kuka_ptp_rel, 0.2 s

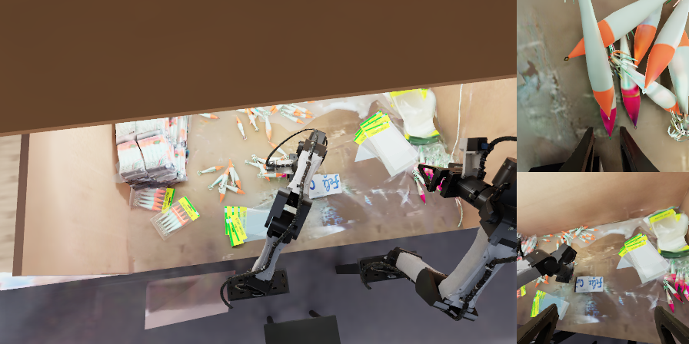R joints -27 73 116 -94 -31 -9, 232 -254 414, 72 20 -66, 1 -96 -28, 93. L joints -31 128 98 -68 -16 -113, 365 69 27, 4 29 -96, 99 -14 0, 26. Camera 37 226 1239, 28 -4 -96, -13 -99 0

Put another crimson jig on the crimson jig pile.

R: GRIP(93.2)
L: PTP_REL {A1 0.21, A2 -0.07, A3 -0.59, A4 0.65, A5 -0.03, A6 0.25}
L: GRIP(25.8)
